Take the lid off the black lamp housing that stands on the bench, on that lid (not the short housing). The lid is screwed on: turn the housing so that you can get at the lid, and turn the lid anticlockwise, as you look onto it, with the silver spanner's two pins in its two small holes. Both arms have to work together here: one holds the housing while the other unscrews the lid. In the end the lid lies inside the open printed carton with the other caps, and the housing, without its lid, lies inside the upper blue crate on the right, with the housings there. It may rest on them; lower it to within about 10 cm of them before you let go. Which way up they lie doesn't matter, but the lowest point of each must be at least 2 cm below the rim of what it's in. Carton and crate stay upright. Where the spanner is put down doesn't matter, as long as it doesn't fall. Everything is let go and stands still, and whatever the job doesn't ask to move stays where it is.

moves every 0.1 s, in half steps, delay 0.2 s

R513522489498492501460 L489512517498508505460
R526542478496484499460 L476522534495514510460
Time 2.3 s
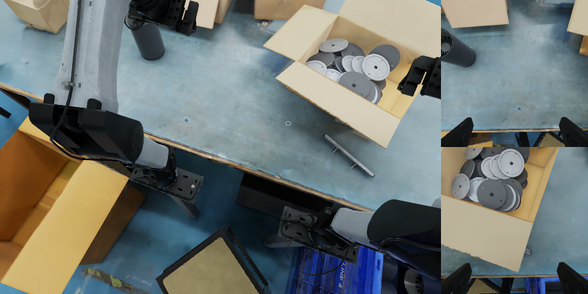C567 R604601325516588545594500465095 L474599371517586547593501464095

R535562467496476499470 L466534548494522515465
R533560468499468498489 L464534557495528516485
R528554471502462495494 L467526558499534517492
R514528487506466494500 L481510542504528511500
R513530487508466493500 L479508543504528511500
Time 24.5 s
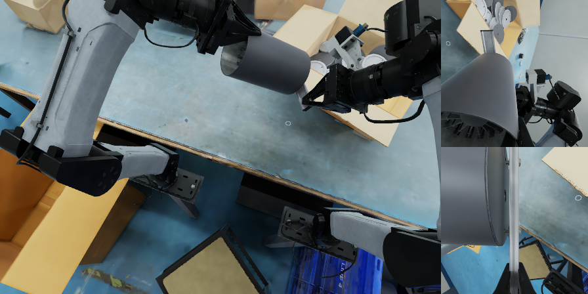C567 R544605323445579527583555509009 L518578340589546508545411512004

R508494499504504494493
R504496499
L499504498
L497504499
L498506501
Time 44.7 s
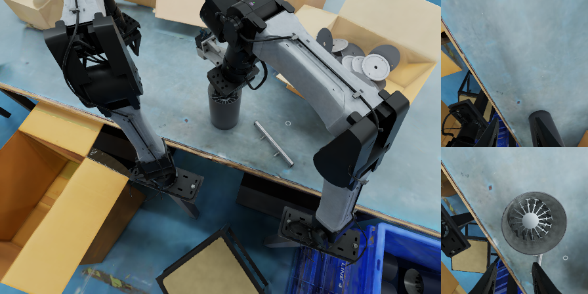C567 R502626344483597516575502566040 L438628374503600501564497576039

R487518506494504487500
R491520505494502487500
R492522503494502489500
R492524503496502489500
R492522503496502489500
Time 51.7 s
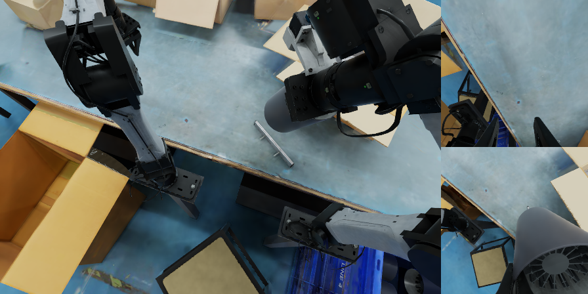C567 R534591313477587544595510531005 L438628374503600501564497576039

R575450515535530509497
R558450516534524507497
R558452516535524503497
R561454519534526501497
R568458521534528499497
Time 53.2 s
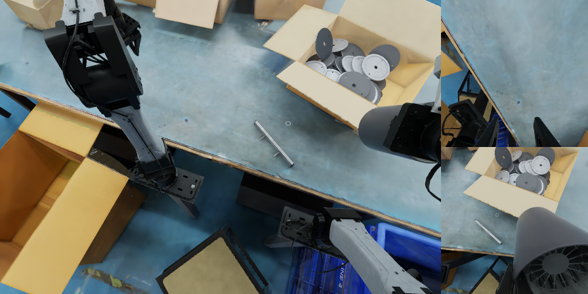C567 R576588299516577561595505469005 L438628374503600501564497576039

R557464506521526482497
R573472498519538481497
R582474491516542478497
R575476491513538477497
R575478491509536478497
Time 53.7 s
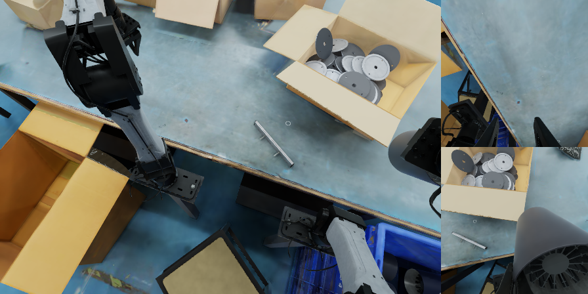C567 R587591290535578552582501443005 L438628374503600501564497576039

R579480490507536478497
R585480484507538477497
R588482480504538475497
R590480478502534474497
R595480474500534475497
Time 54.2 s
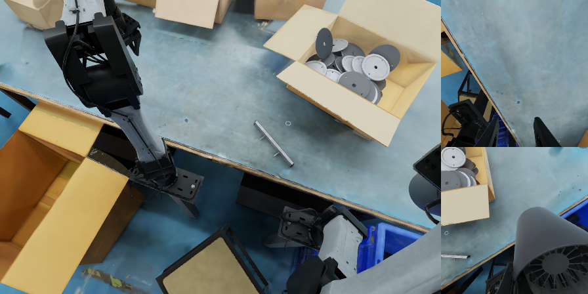C567 R596598280548582530558497418005 L438628374503600501564497576039

R600480466500536475497
R588474480499522473497
R592478477498520475497
R593480470498520475497
R594480466497522473497
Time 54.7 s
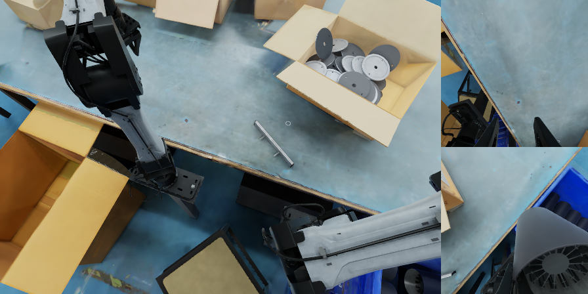C567 R603603272551585513536493407005 L438628374503600501564497576039

R595486457494522477497
R596488453494520477497
R596488446492524477497
R596496442492524477497
R595500438493522479497
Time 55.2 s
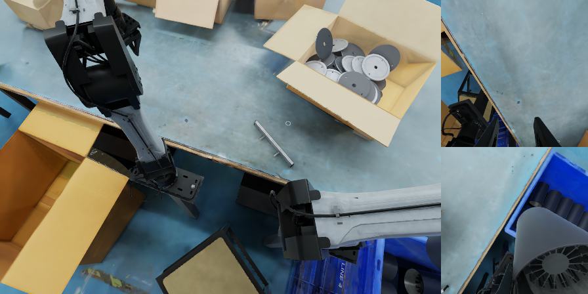C567 R611610262547588500515492402005 L438628374503600501564497576039

R595506432491524480497
R583490446490516478497
R580498450492512477497
R580506443493514479497
R581522434492520484497
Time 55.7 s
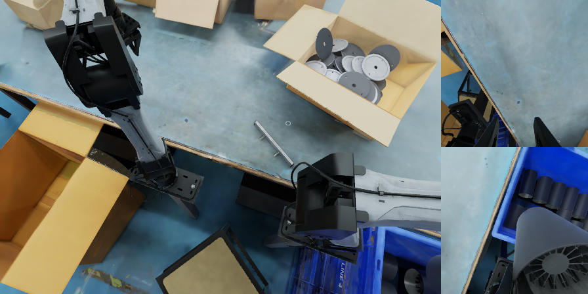C567 R619618253541591493501492400005 L438628374503600501564497576039

R576510449492512484497
R574514451494512483497
R572518446494514481497
R574534439495518485497
R567522450495514485497
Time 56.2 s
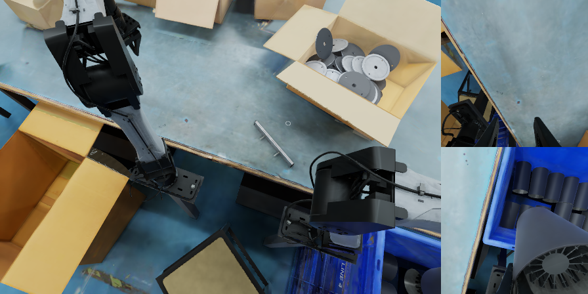C567 R624628245535593490490493401005 L438628374503600501564497576039

R566524452497514484497
R565526450496516482497
R564542446497518486497
R559532455497514486497
R555534456497514486497
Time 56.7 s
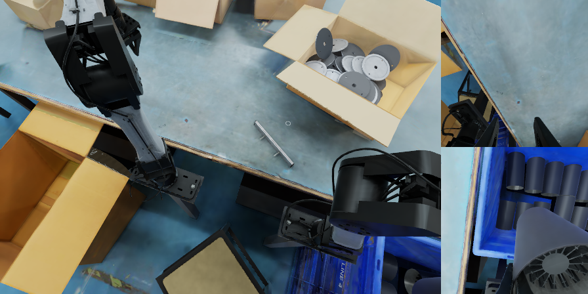C567 R628641239528595490481495402005 L438628374503600501564497576039

R556536453497516486497
R557550449500518487497
R551538457500516487497
R548542460500516487497
R547544459498516488497
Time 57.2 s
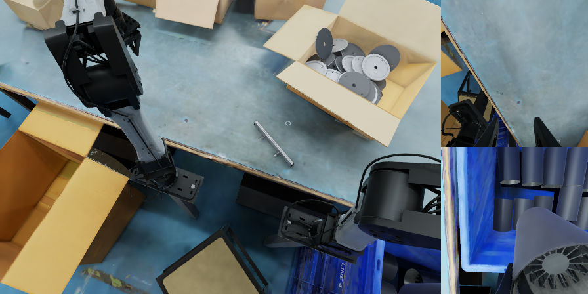C567 R630655233522597491472498404005 L438628374503600501564497576039

R546560455501518489497
R541546461499514490497
R538548462499516490497
R540550461499516490497
R540566457501518491497
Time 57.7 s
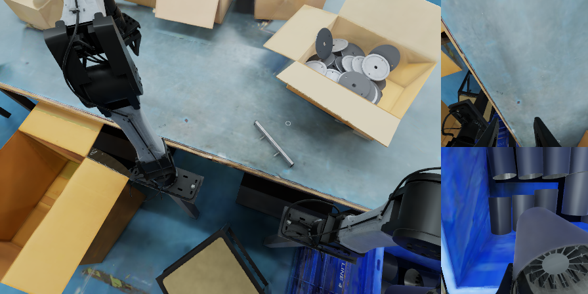C567 R631667230517598493464500407005 L438628374503600501564497576039

R534552463501516491497
R531552466501516491497
R531546466499516490497
R531550466499514492497
R525548468500514494497
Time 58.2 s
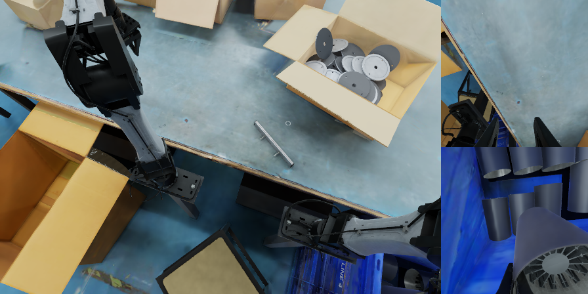C567 R633680226515599495456502410005 L438628374503600501564497576039

R523540473500512494497
R521530476499510492497
R520524478499508492497
R517522482497508492497
R516520484498508494497
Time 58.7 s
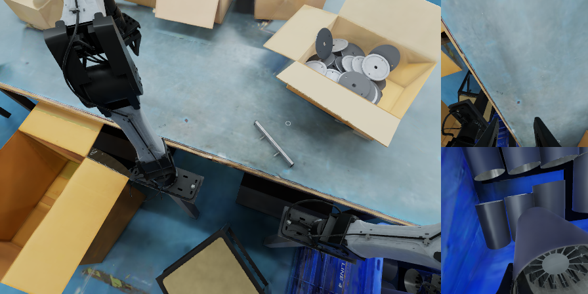C567 R633688223514599496451504413005 L438628374503600501564497576039

R514520487499508496497
R512520485501508496497
R511520483499506496497
R514514485498506494497
R514508487498504494497
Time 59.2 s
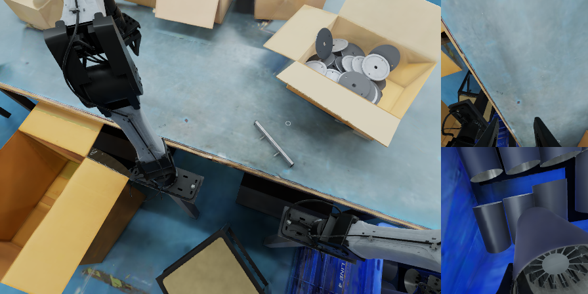C567 R633691222513599497449504414005 L438628374503600501564497576039

R513504489499504496497
R511504490
R511504490
R511502490
R511500490
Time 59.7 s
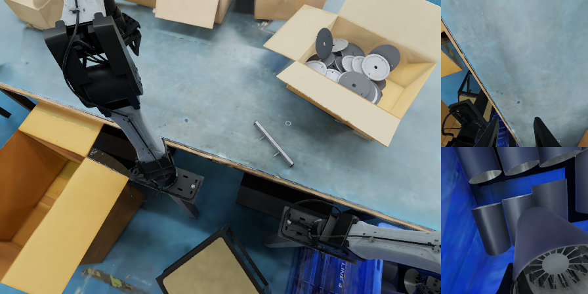C567 R633693222513599497448504415005 L438628374503600501564497576039

R513496489
R514494491
R512494492
R507496496
hold
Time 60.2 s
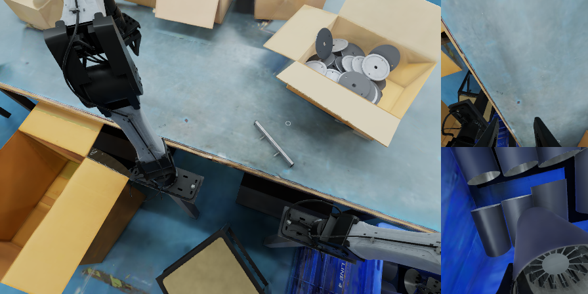C567 R635693221514599496447504415005 L438628374503600501564497576039

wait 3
R498506501
R498512501
R498514501
R499518503
R500518500
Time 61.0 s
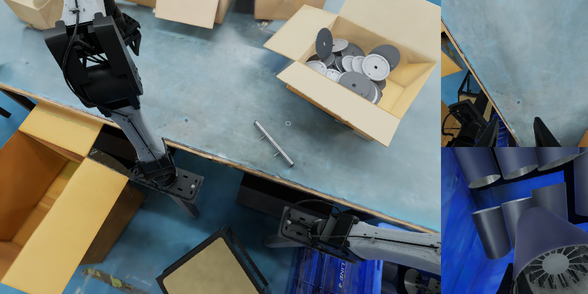C567 R635694221515599496447505416005 L438628374503600501564497576039

R500516500
R497518503
R497518503
R495518504
R493520504
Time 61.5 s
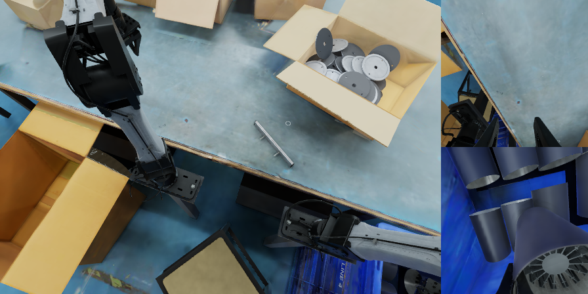C567 R636696220515599496447505415005 L438628374503600501564497576039

R492522507
R492520507
R490522508
R488524508
R488522508
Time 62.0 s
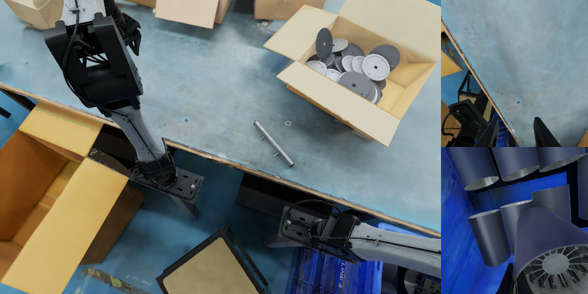C567 R636699220516599495447505415005 L438628374503600501564497576039

R486524509
R486524509
R488522508
R488528508
R488534508
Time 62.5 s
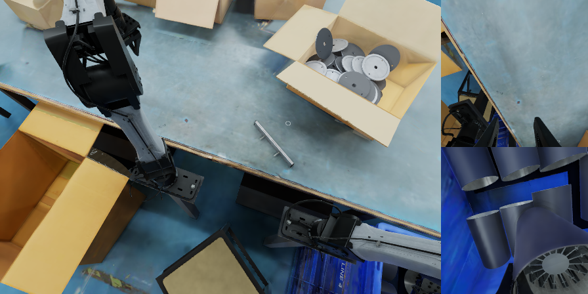C567 R636700220516599495447505415005 L438628374503600501564497576039

R500500500500500500497
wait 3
R500502500500500500536
R500502500500500500536
R497504503501500502524
R485508511
R481510513504500505500
R484508514504500505500
R484482514504500505500
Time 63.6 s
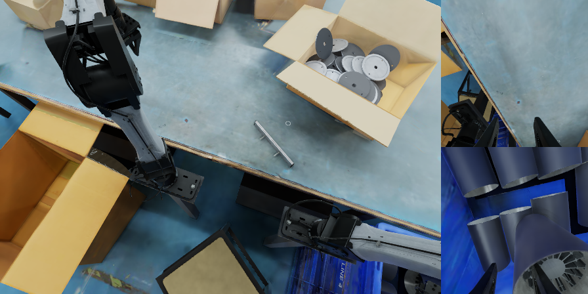C567 R639700218518598493447504415039 L438628374503600501564497576039

R489452510
R494406506
R501370502
R504350499
R499350503
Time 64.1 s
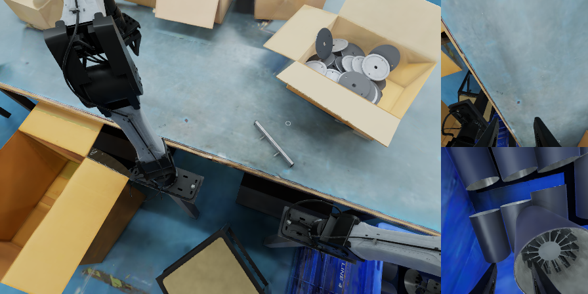C567 R636693219516599495447504416039 L438628374503600501564497576039

R487372511504500507500
R478392516508500510500
R477434518508500510500
R480466515507500508500
R483486512504500507500
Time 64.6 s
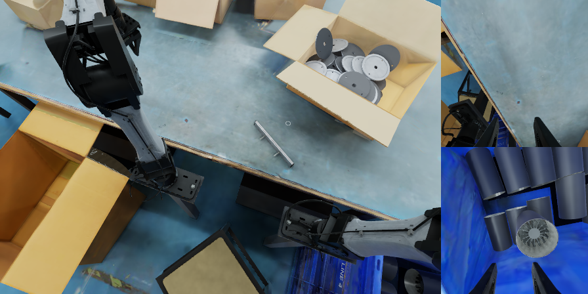C567 R639665218519598493447504415039 L438628374503600501564497576039

R492488507
R501486502
R504486499
R506486498
R506488498
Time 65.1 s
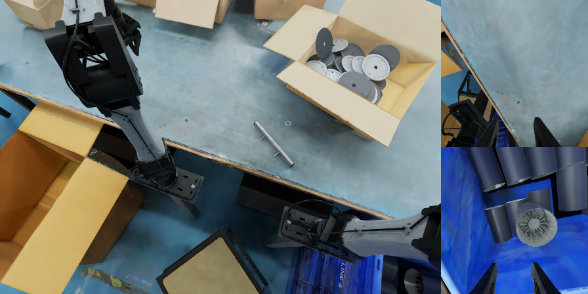C567 R637665219515599496447504416039 L438628374503600501564497576039

R504492499
R504494499
hold
hold
hold
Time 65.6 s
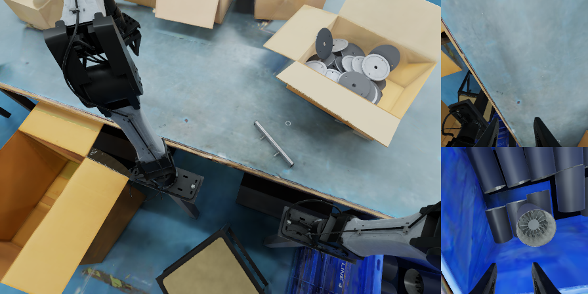C567 R637663219516599495447504416039 L438628374503600501564497576039

hold
hold
hold
hold
hold
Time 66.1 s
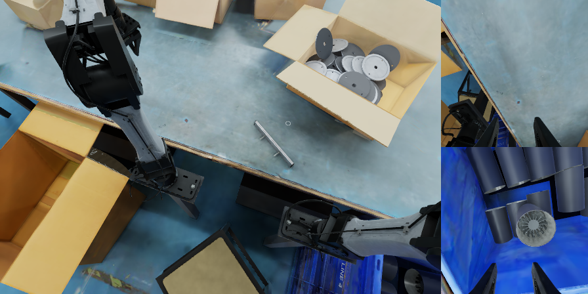C567 R637663219516599495446504416039 L438628374503600501564497576039

hold
hold
hold
hold
hold
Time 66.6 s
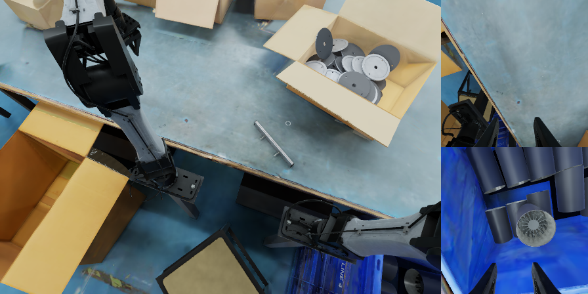C567 R637663219516599495446504416039 L438628374503600501564497576039

hold
hold
hold
hold
hold
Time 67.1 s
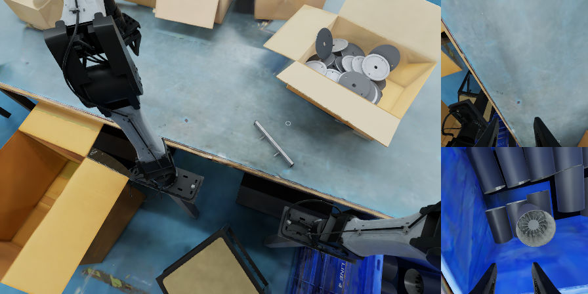C567 R637663219516599495446504416039 L438628374503600501564497576039

done
